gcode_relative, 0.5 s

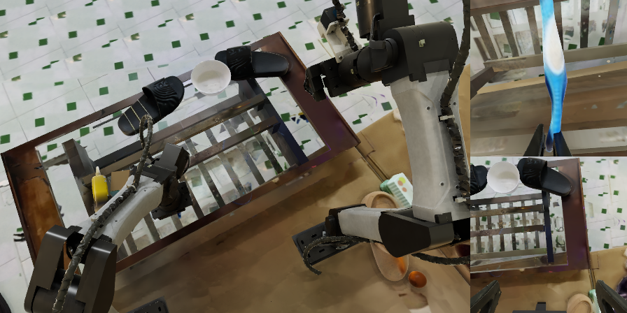R 278 -324 317, 46 1 -89, -1 -100 -1, 93. L 234 74 14, -3 0 -100, -3 -100 0, 11. Camera 11 -1 860, 32 -14 -94, -40 -92 0

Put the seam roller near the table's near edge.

T1 G91 G1 X-6.1 Y-28.7 Z0.0 A0.0 B0.0 C-6.1 S93.2
T2 G91 G1 X3.0 Y20.2 Z58.9 A0.0 B-1.1 C-3.0 S23.0
